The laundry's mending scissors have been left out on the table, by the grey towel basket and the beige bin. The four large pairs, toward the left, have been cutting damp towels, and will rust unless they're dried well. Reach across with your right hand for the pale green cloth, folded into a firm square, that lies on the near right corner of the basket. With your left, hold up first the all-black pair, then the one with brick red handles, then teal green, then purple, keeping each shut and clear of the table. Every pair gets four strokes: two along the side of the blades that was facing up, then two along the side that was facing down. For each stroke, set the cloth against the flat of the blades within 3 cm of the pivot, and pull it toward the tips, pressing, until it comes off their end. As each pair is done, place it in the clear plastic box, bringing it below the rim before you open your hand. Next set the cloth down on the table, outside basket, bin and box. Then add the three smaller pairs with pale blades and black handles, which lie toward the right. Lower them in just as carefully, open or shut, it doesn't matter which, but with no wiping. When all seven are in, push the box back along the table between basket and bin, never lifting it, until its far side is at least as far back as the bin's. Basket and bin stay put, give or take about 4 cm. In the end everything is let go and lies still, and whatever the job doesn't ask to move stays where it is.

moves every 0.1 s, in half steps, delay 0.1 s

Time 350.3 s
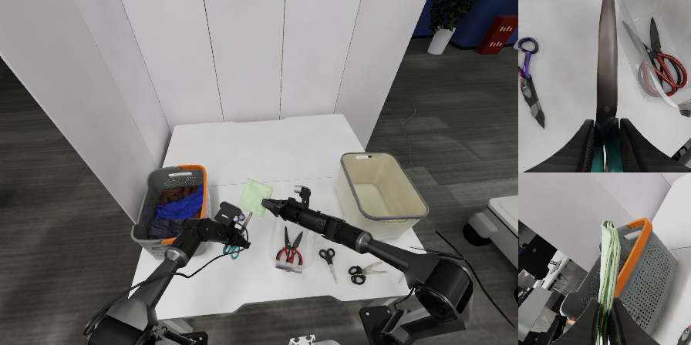C546 R499656361416514553543576548007 L478681347537585538582490444018

R480544451
R482548453
R501554482
R519562511
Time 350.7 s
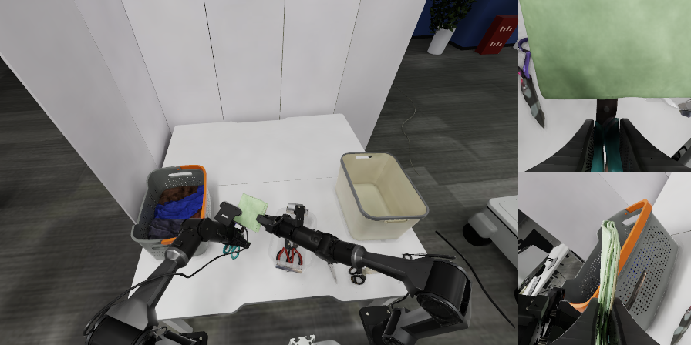C546 R495665352417515554544576547007 L478681347537585538582490444018

R521546521
R515522517
R515518519
R526508537498502494494
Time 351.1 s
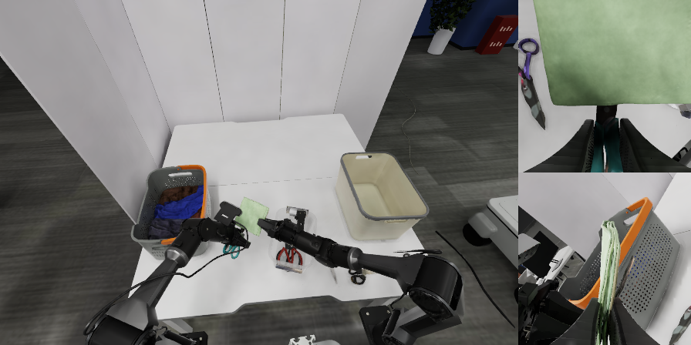C546 R496667353416511553541577549007 L479681347537584539582490444018

R534498553498504494494
R543490568498504494494
R547488574496506492494
R545488568496506492494
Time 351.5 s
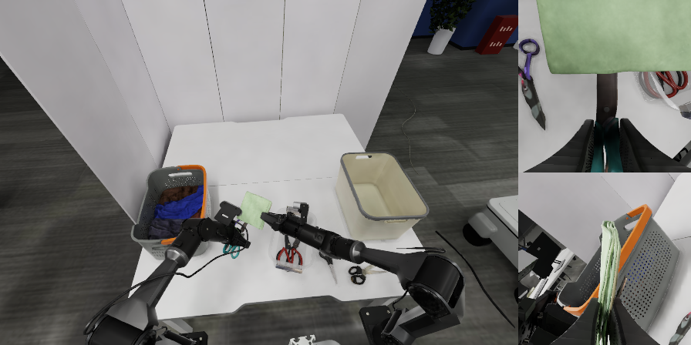C546 R501664360415511552540577550007 L479681348537584539582490444018

R539490560496504492494
R537490556498506494494
R534488555498506494494
R543504562488506501494
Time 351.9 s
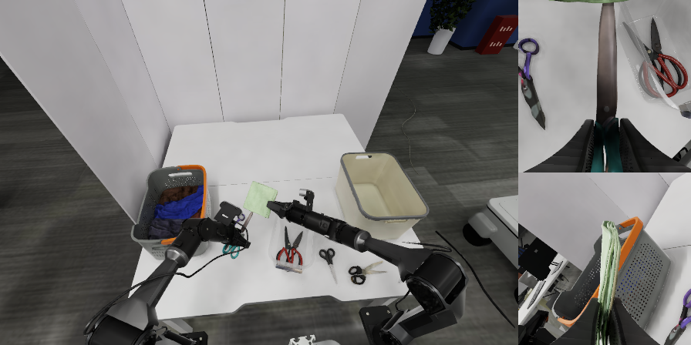C546 R506661368416512552541577549007 L479681347537585539582490444018

R549522570478506507494
R543528558476506509494
R515538515475504515494
R491544478475504517494
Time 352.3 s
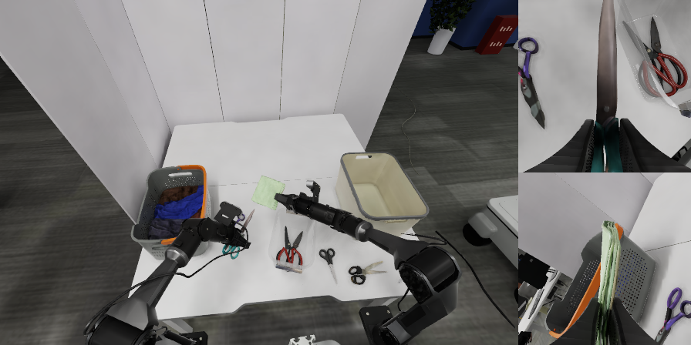C546 R512666377417515554540584537007 L478681347537585538582490444018

R484544467477504517494
R476542455479504515494
R470538447483504513494
R467536441484504511494
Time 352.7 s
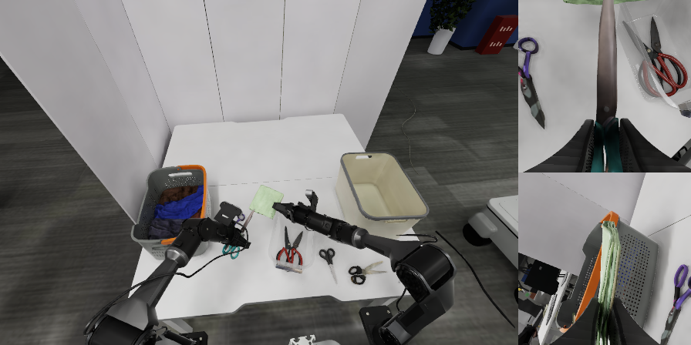C546 R508674369417515553532591525007 L478681347537585538582490444018

R463524438490504508494
R459514436496502504494
R472502457
R472458463
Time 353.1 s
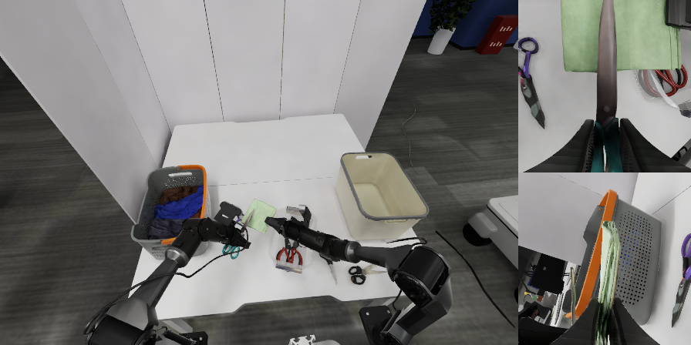C546 R501679358416516553530593520007 L478681347537585538582490444018

R468416463
R477426475
R490452490
R505454514
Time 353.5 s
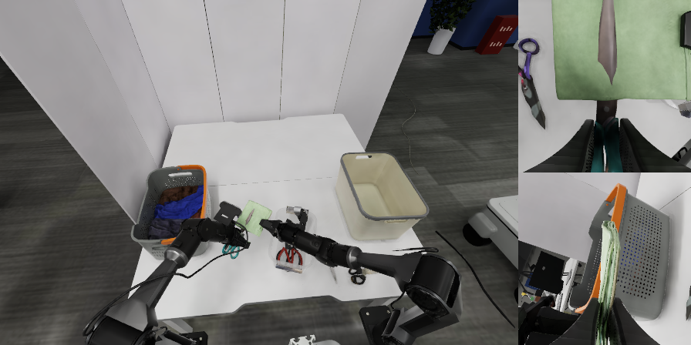C546 R498672355418518554533593519007 L478681347537584539582490444018

R515442531504500506494
R522432545502500508494
R530424555504500508494
R530422553504500510494 L500506496
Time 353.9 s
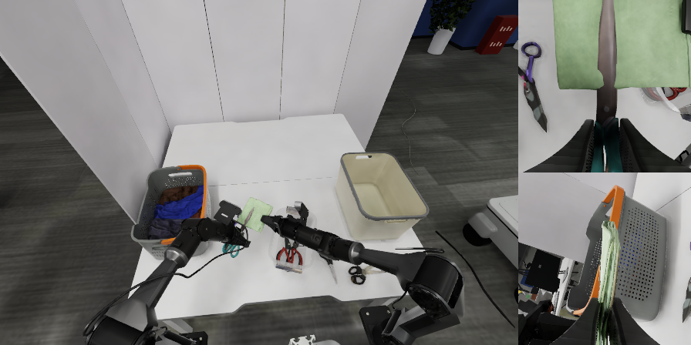C546 R500670360418520553535592518007 L478680349537583541583491444018

R528422549506500510494 L502508494
R526422547505502512494 L502508492
R526422545505502512494 L502508494
R534444555505502512494 L500508494
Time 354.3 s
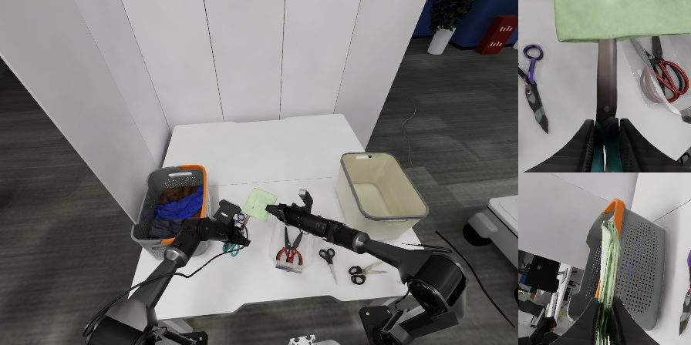C546 R504665366417521552535592519007 L478679349537583542583491444018

R545466564505502512494 L500510492
R541478556505500512494 L500510492
R517504517504500510494 L500506496
R493534482 L502492508
